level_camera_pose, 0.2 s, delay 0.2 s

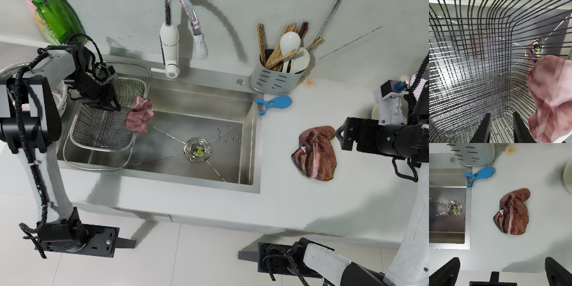R 384 516 241, 2 89 46, 100 2 -9, 94. L -261 812 444, 43 90 -8, 89 -44 -12, 24. Camera 819, 9 92 38, 100 -10 0
R596629310502589546600502491094 L435703361543590492589456488024

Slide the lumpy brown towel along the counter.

L434680353514599505598487488024
